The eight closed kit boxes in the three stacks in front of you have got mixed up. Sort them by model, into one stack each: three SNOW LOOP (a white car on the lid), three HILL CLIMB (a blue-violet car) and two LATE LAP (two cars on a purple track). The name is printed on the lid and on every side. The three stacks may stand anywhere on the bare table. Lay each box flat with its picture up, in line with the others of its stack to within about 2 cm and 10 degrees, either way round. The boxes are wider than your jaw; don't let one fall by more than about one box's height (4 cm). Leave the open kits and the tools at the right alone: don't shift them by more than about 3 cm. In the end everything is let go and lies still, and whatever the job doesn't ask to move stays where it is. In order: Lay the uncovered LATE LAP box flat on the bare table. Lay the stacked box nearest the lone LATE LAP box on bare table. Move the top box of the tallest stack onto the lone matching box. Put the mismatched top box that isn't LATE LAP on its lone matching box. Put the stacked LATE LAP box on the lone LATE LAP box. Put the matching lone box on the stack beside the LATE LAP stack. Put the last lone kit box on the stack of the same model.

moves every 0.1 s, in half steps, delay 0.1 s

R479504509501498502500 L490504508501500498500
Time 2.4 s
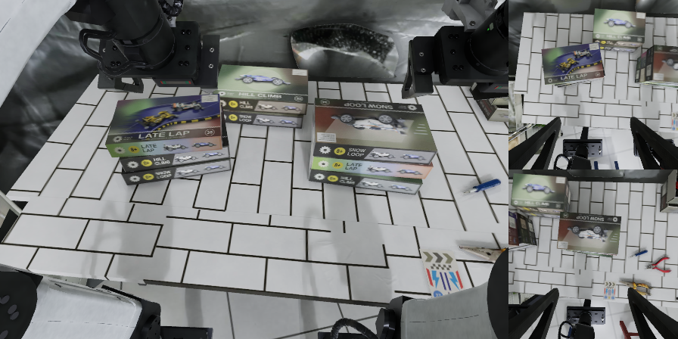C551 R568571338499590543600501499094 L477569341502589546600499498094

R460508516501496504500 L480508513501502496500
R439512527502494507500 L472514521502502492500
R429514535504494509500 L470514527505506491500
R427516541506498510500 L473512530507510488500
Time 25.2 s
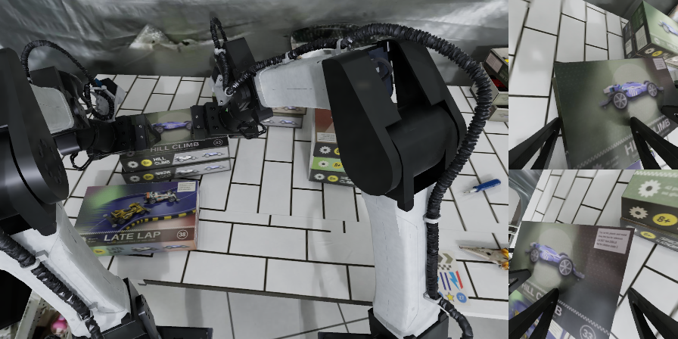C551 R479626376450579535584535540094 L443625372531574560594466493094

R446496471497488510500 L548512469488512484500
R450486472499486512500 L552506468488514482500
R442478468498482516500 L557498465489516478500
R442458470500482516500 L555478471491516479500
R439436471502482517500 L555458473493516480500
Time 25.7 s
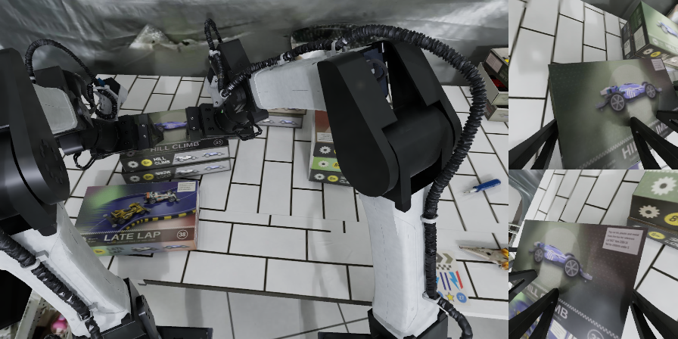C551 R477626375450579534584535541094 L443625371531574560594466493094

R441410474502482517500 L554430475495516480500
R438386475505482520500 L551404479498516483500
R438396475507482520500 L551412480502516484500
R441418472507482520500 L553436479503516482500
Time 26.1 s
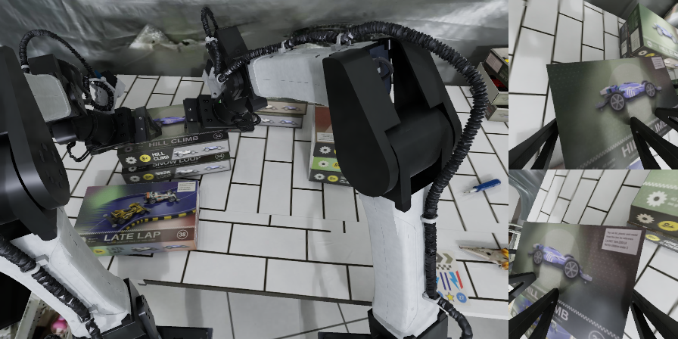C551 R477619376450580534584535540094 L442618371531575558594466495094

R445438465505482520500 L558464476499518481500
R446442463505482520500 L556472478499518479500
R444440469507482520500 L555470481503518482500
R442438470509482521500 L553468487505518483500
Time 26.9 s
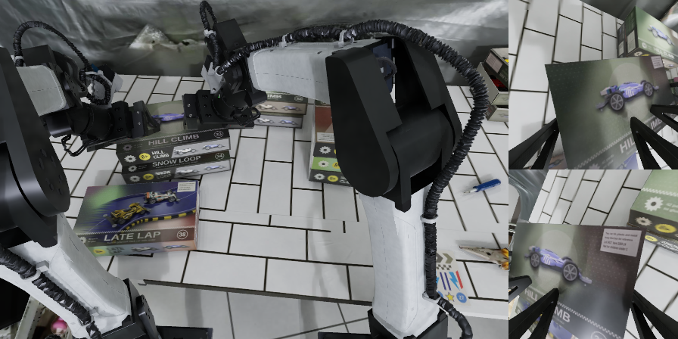C551 R477619375451581532585535540094 L443617369532577555593464496094

R441436472508484523500 L550466491507518483500
R441436472509482521500 L550466491507518483500
R441436472508484523500 L552466491507518483500
R441436472508484523500 L550466491507518483500
R441436472508484523500 L550464493509518484500
R441436474508484523500 L549464494509518484500
R441414472508484523500 L550442493509518484500
R441392472509484521500 L550420493509518484500
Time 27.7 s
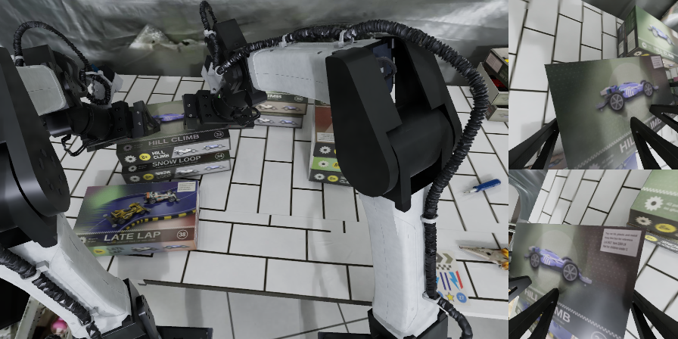C551 R477619375452582531585535540094 L443617369532577555593464496094

R456372461510486523500 L562402484510520484500
R472366451510488523500 L576396471510522484500
R497380433509492521500 L597410455507524483500
R512394425507494520500 L610428446505528483500
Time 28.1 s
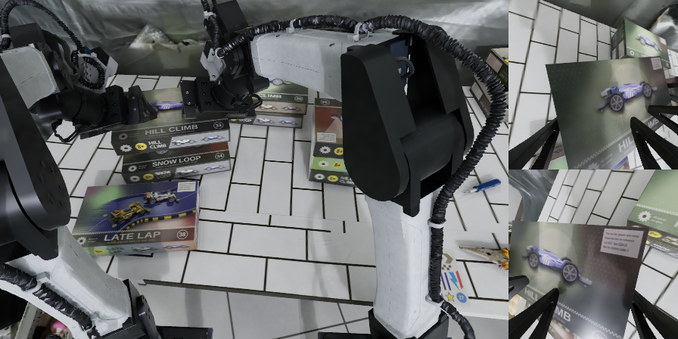C551 R480608374451580534585535539094 L445605368532575557594466493094

R522414419505496520500 L617446440501528482500
R522424417505496520500 L615458435497526481500
R520430418505496520500 L613466433497524481500
R519434420505494520500 L612472429495524480500
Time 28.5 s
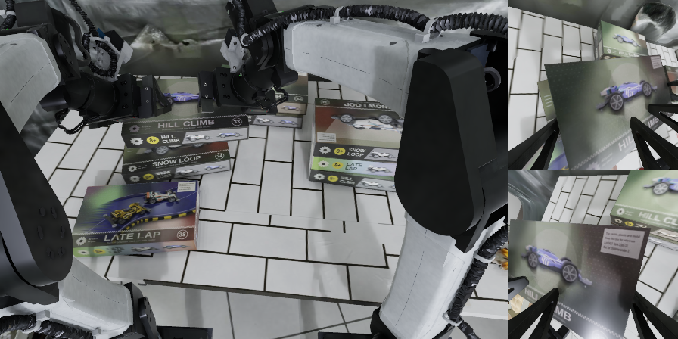C551 R491600365454580537588535534094 L457598363536575556593467485094

R521438423505494520500 L610474428495524480500
R523440423507496520500 L608474429493524480500
R523442423507496520500 L608476428493524480500
R524444426507496520500 L606478427493524480500
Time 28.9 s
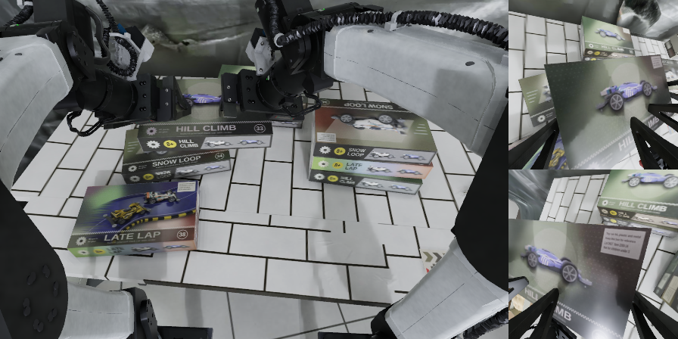C551 R502596356456581540590535528094 L468593356539575554592467478094

R523446428507496520500 L606480427493524480500
R523450430507496520500 L604482428493522481500
R525456430509494519500 L604488428493522481500
R525462430509494519500 L602492428493522481500
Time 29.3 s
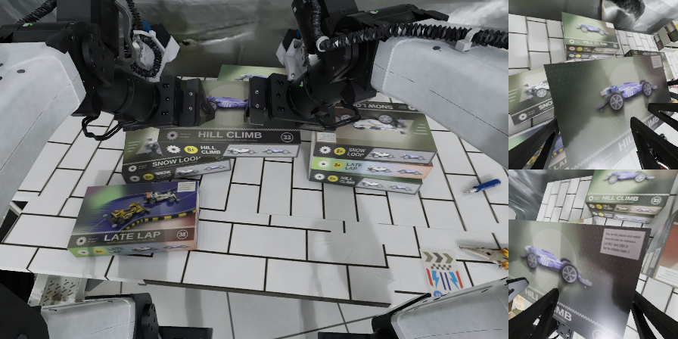C551 R514592347460581543591534521094 L479589349542574552590468472094

R525468430509494519500 L600498427493522481500
R522474431509492519500 L597500431493522481500
R522478433509490519500 L596502435493522481500
R520482433509490521500 L595502440494520484500
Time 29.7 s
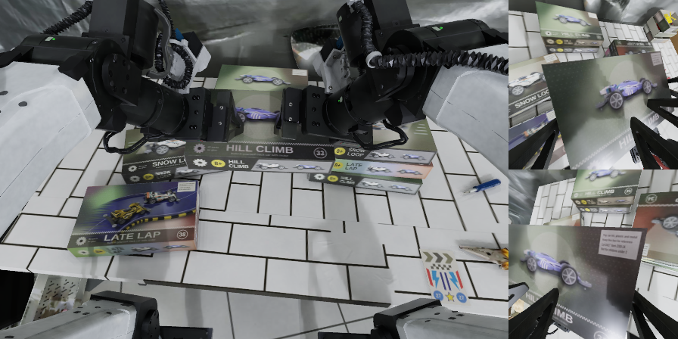C551 R526592338464581546593533514094 L492590340547575547588466466094

R513498437509488521500 L587514447496518484500
R506514439511486522500 L580526455500516484500
R493534448510482523500 L569540467503512482500
R487546457510482523500 L565544480507510481500
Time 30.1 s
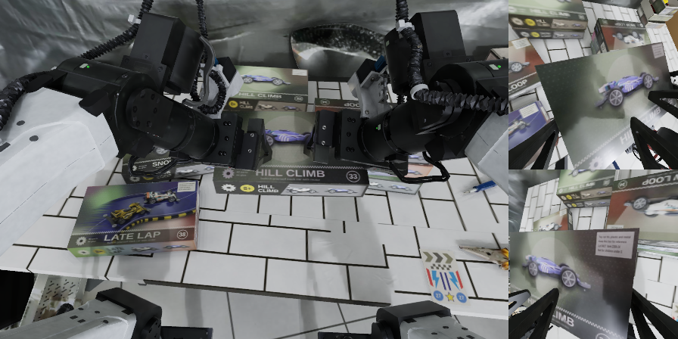C551 R536597329468582548594533507094 L501597331550578539585465462094

R482548466513482522500 L562542492511510480500
R482546474517484521500 L562536500516508479500
R484542481519484522500 L563530504518508478500
R485542486522484520500 L565526505521508477500
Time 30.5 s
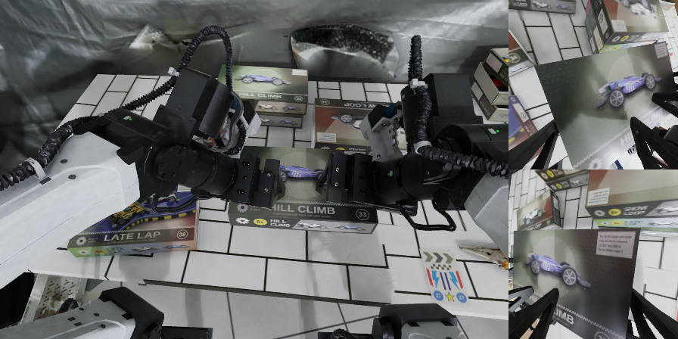C551 R541610322468584545594534504094 L507611326550580534585464460094

R484538490522484520500 L562518508521508477500
R481534493522484520500 L561514510519508476500
R473512501522482518500 L554494516519506476500
R470508502522482518500 L551494518516506477500
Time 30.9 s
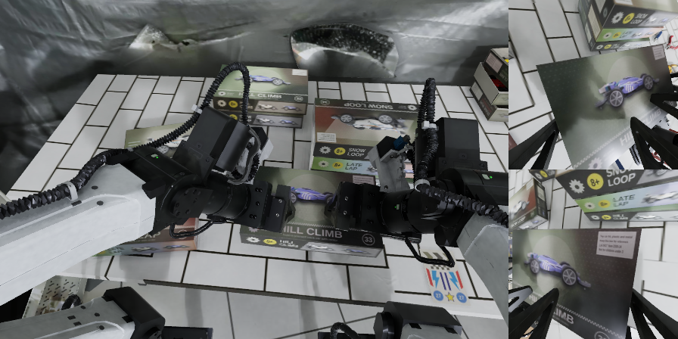C551 R545620319469583545594535501094 L511619323551579535583464458094

R468506502522482518500 L548494515516506477500
R467504501520484520500 L546492512514508479500
R465504501518482519500 L543494509514508479500
R464502505520482520500 L543490511514506479500
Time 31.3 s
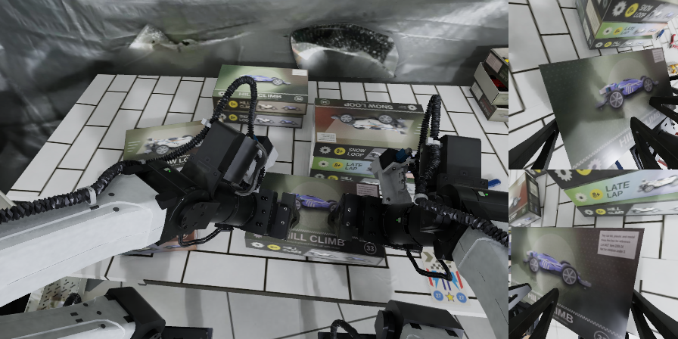C551 R547624318469583546594534502094 L512623324552578536583464458094

R464502505520484520500 L541490509512508478500
R461500506518484519500 L539488510512508478500
R459496508518484519500 L538486512512508478500
R461496508518484519500 L539486510512508478500
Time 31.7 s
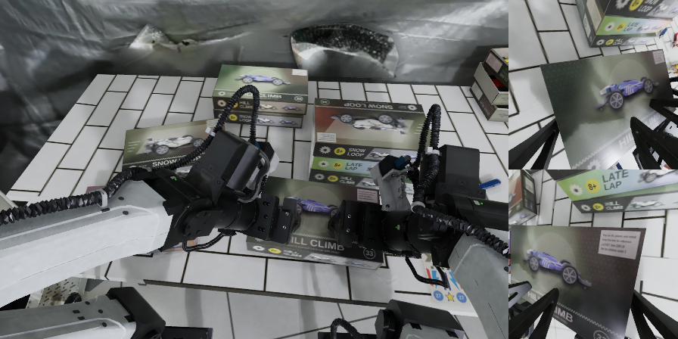C551 R547627317469583547594534502094 L513626324552577537583465458094

R461500508517484521500 L537486508512508478500
R461502508517484521500 L537486508512508478500
R461496508518484519500 L537482508511508480500
R459488508518484519500 L537478508510510480500
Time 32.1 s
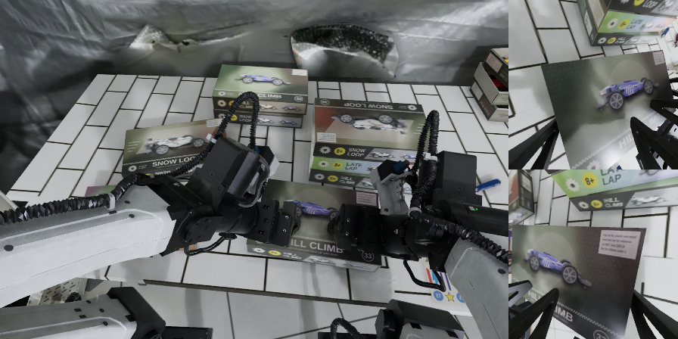C551 R547629317469583547594535502094 L513628324552577538583465458094

R461484508518484519500 L537472508510510480500
R459484508516484519500 L536472505510510480500
R459484508516484519500 L536472505510510480500
R459484508518484519500 L536472505510510480500
R459484508518484519500 L536472505510510480500
R459484508516484519500 L536472505510510480500
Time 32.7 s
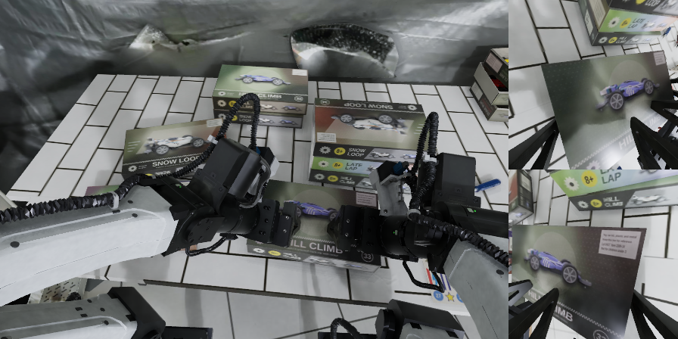C551 R547629317469582547594534502094 L513629324551577538584465458094

R459484508516484519500 L536472505510510480500
R459484506516484519500 L536472505510510480500
R459496516515478521500 L536480512510502478500
R458504524515472521500 L535486516510498478500
R458504524515472521500 L535488516510498478500
R456506519515474521500 L536490514510500480500
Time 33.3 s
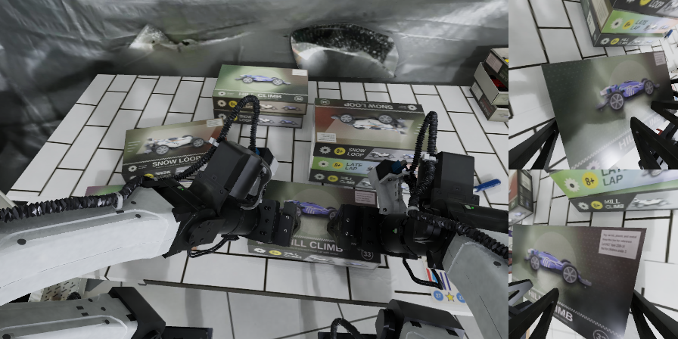C551 R548632319467583545594535505094 L513631325550577539585465461094

R457502515517476521500 L536488514512500478500
R456504509515480521500 L536486512512502478500
R455502507515480523500 L537486510512504478500
R456502503515482523500 L537484510510506480500
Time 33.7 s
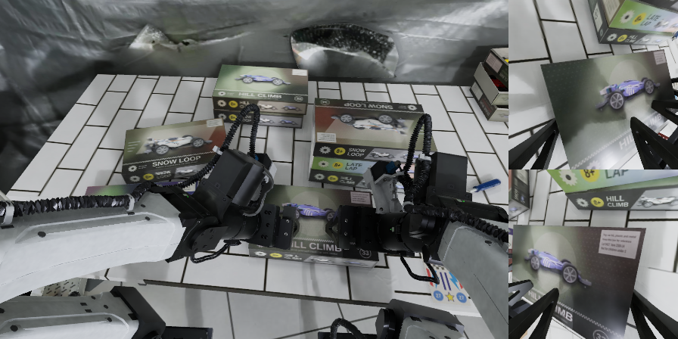C551 R548634320466583545594534508094 L513633325549577541586465463094

R454500500513484522500 L535484507510508480500
R455500498513484522500 L535484507510508480500
R455500498511484522500 L534484505510508480500
R455500496510484523500 L534484505510508480500
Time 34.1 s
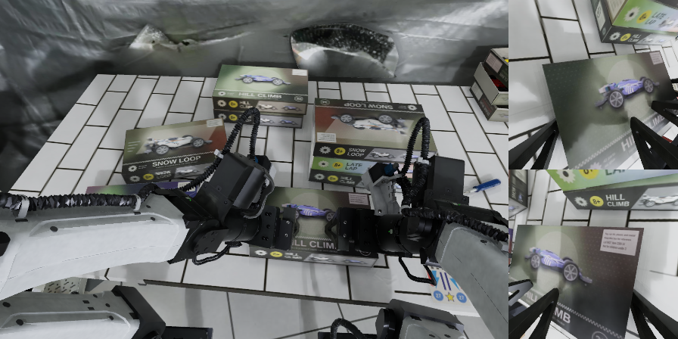C551 R548635321466582547594534509094 L513635326549577542586465464094

R454498494508484523500 L534482503508510479500
R455498490506484522500 L533482501507510481500
R454498488506484522500 L533482499505510481500
R454498488506484522500 L533482499505510481500
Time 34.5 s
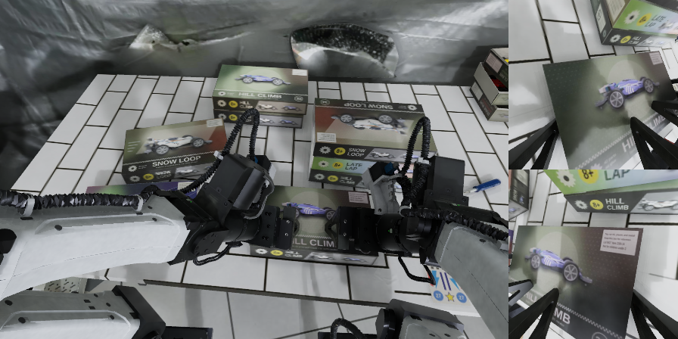C551 R548635322466581547594534510094 L513635326549576543586465464094

R454498488506484522500 L533482499505510481500
R454498488506484522500 L533482499505510481500
R454498488506484522500 L533482499505510481500
R469498492505490514500 L514490502505504491500
R483496495504494507500 L495498503502498499500
R502488492505494503500 L478494498501492502500
R522480489504494501500 L462490494500486506500
R528452487504492501500 L457460491500484506500
R524426486504486501500 L456442486500482508500
R509414490501484502500 L469428498498484508500
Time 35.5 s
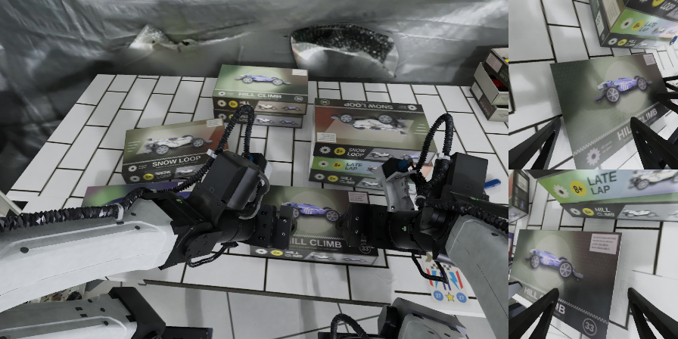C551 R554629323468580550594531510094 L511629324549575544587464465094

R497418489498486506500 L480424511498488508500
R496436501496490507500 L492440531497488512500
R505446514495494509500 L499454543495490511500
R517454529495496509500 L508464554495492511500
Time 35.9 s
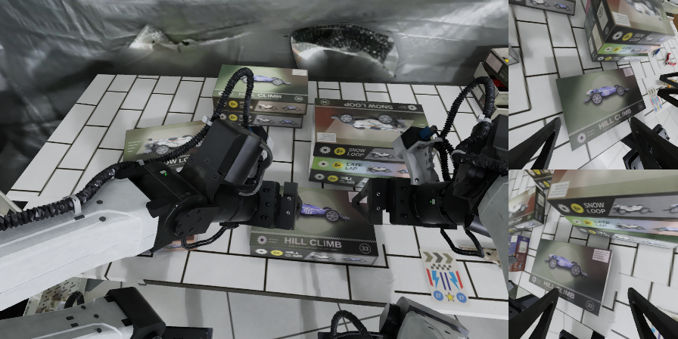C551 R558616326467580550594530514094 L514615327549575545587464466094

R523452539498498508500 L513466561497492510500
R525450544502498507500 L518460565500494508500
R525450544505498505500 L521458568502496507500
R527450547505500505500 L521460570502496507500
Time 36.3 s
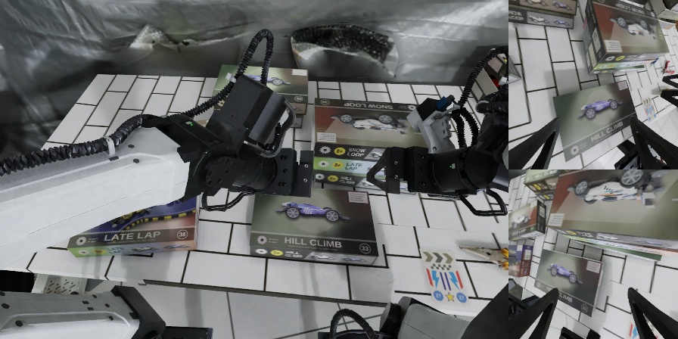C551 R565609335466580549594532513094 L520608337547576545588465468094

R527454547502500507500 L521464570502496507500
R526456548502500507500 L523468570500498506500
R528458549502500507500 L525470571500500506500
R530468551504500507500 L526480573500500506500
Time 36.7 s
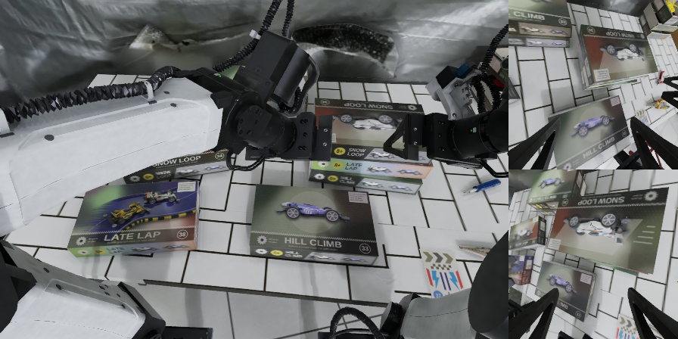C551 R572602345467579551594531513094 L527601347546576546588465469094

R532478552504500507500 L528490572498500506500
R528492549502500507500 L525504569498500506500
R525496546502500507500 L522510566498500506500
R511496528502498507500 L508512546
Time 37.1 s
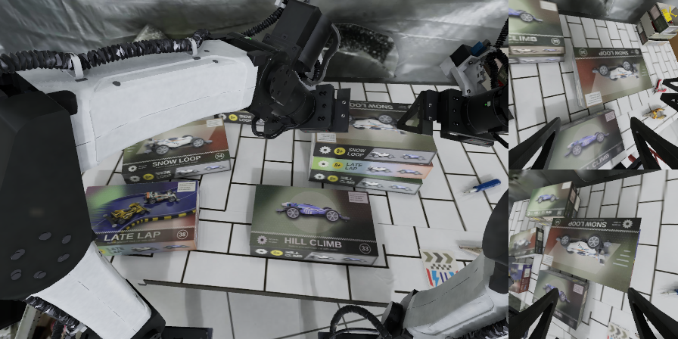C551 R579601354466579551594532512094 L534599358546576545588465468094

R510494525505500505500 L506510541
R510494525505500505500 L504510538
R506494522505500503500 L502508538
R508494523505500503500 L498512537
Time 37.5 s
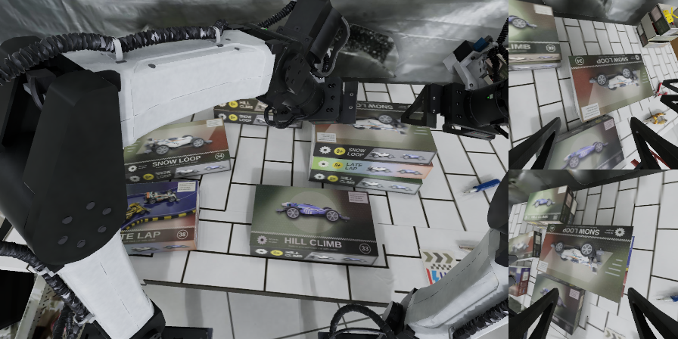C551 R581601358466579551594533511094 L537600362546576545588466468094

R509494521507500504500 L497512534
R510492523507500504500 L496510532
R509492521507500504500 L496510530
R507492520508500502500 L494512530
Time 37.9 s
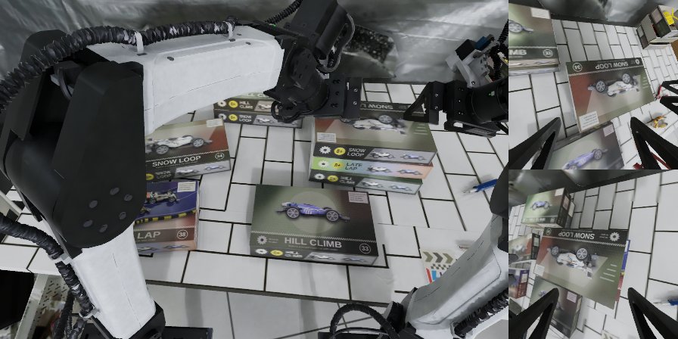C551 R583602361465579551593534511094 L539600365546576545588466468094

R505490520508500502500 L494512530
R505492522508500502500 L494512530
R506492522508500502500 L494512530
R504492518508500502500 L491512527
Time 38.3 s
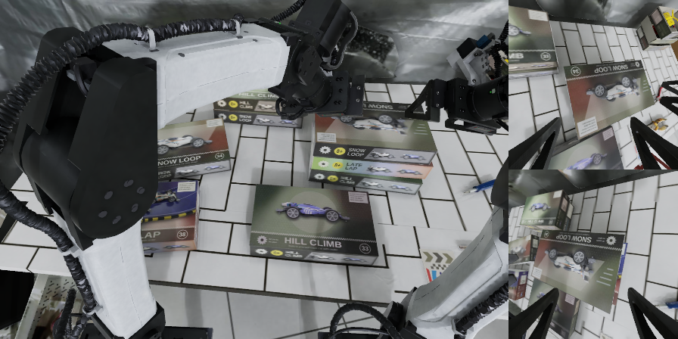C551 R585602362465579551593534511094 L541600367546576545588465468094

R500490515508500502500 L486512521
R499488510508500502500 L483512516
R499490510508500502500 L483512516
R499490510508500502500 L483512516
R499490510508500502500 L483512516
R497490510508500502500 L483512516
R497490510508500502500 L485512517
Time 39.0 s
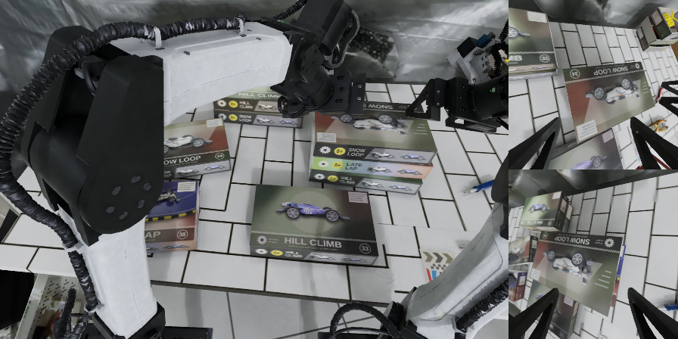C551 R585602363465578552593534511094 L541600368546576545588466468094

R498492508506500502500 L488510513
R498492506 L494506507
R497492503 L497502503
R497494505 L497500505
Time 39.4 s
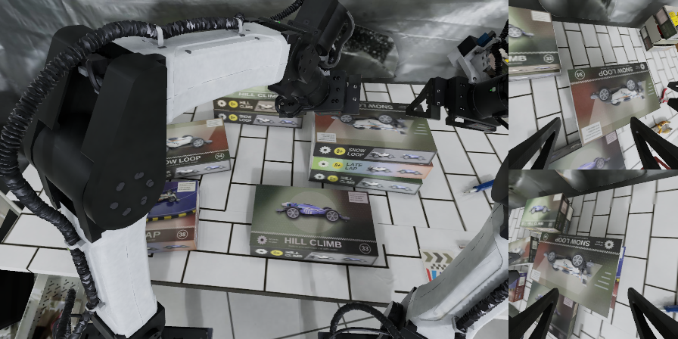C551 R585602364465578552593534512094 L540602369545577545589467468094

R497494505 L497500503
R497494503 L497500505
R497494503 L497500505
R497494503 L497500505
R497494505 L497500503
R497494505 L497500503
R497494503 L497502503
R497494503 L497502503
R497494503 L497502503
R498494501 L497502503
R498494501 L497502503
R498494501 L497502503
R498496501 L497502503
R500524500 L499528502
R502554499 L504554501499502502500
R501558496 L504554501
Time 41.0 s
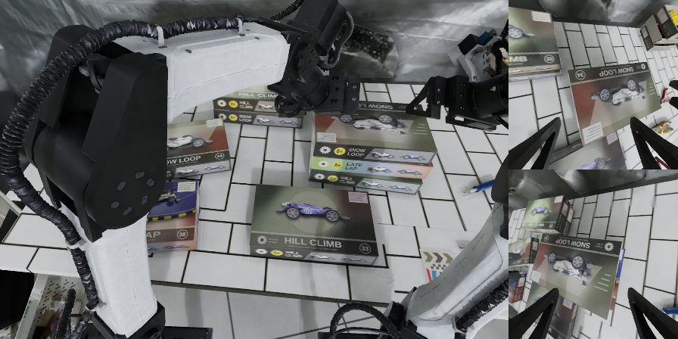C551 R585604364466577554594533512094 L540603369545577545589467468094

R495570495 L506572500
R495574503 L510574501
R487574503 L518568501505500495500
R481566503 L526558503505500495500
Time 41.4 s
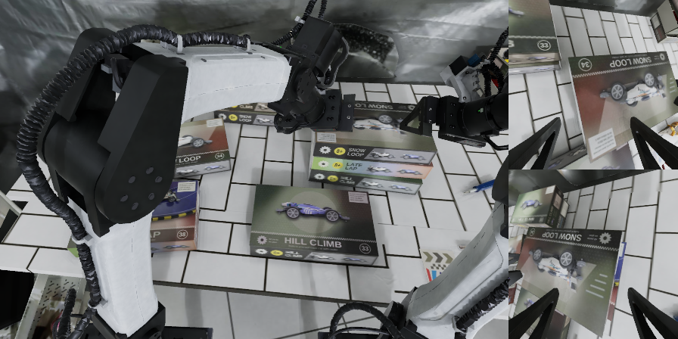C551 R585614363465577553593534511094 L539615369543580542590468469094

R473540507 L534530505508500494500
R468532504 L536532495
R457530497496498501500 L541524484501502498500
R448526494493496502500 L543518480499504496500
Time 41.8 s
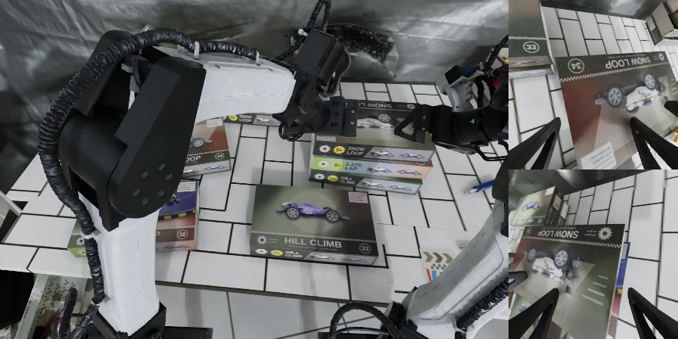C551 R583616366463573558592536513094 L544615370547576545588466466094

R444520483490494508500 L545504477498506493500
R443514474487490511500 L550490476497510489500
R446506471486490513500 L555480473498514485500
R440500469487488517500 L560472468499518481500
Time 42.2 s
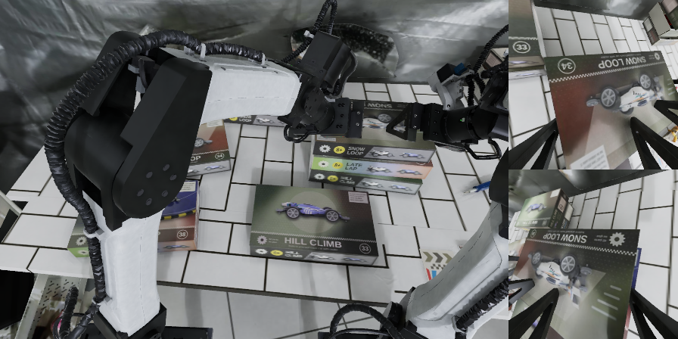C551 R581616367462572558592537514094 L545615370547576545587466465094

R441480474490488516500 L562450471501518480500
R442460476492486514500 L561430473503516480500
R442432476492486514500 L561404473503516480500
R443406481494486513500 L561382473504516478500
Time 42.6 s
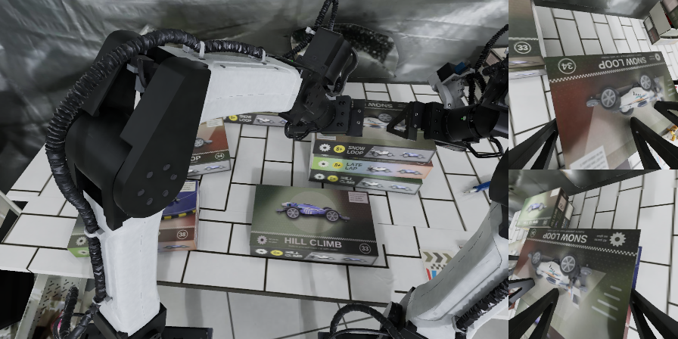C551 R581613366461573556592538513094 L545613370547576544588466466094

R442422478496486514500 L559396472506516479500
R438448475496486514500 L556422467504516478500
R434474470494486515500 L552446462503516480500
R435478472496486515500 L552450462503516480500
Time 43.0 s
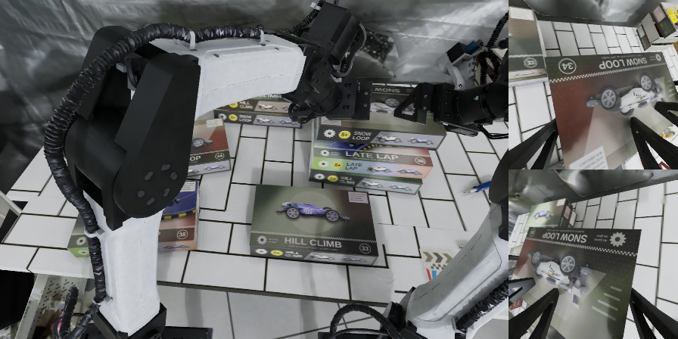C551 R581607367462574556592537513094 L546606371547576545588466466094

R438474477498486514500 L553448464503516480500
R437474479500486515500 L555446465504516478500
R437474479500486515500 L555446465504516478500
R439474480500486515500 L554446467504516478500
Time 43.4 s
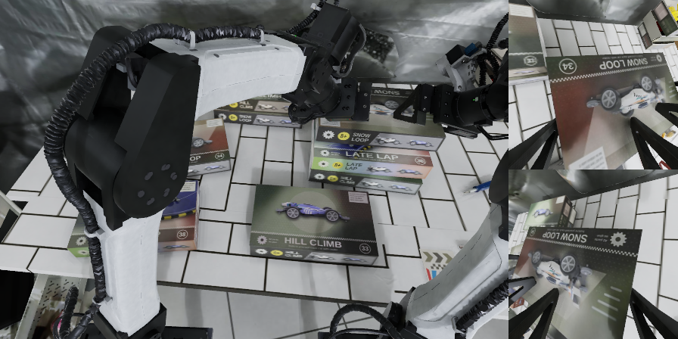C551 R581607366462574555592538512094 L546607371547576544588466466094

R439474480500486515500 L554446467506516479500
R439472480500486515500 L554444467506516479500
R439472480500486515500 L554446467506516479500
R439472480500486515500 L554446467506516479500
R418470482501482513500 L534442468506514479500
R397468483501480513500 L511440468506512479500
R374466485500478515500 L484440469506508479500
R359468485500476516500 L469442469506508479500
R359474485499478518500 L468448466505510481500
